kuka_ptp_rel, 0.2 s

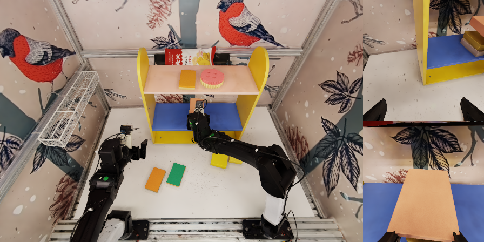R joints 43 109 81 6 40 15, 469 -18 236, 95 0 -31, 0 -100 -1, 58. L joints -4 44 37 -13 9 3, 306 261 257, 91 -19 -37, -20 -98 0, 93. Camera -122 57 898, 64 0 -77, 0 -100 -1

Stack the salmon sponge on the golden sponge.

R: PTP_REL {A1 0.00, A2 0.34, A3 -0.89, A4 0.69, A5 0.00, A6 0.05}
R: GRIP(23.6)
L: GRIP(94.2)
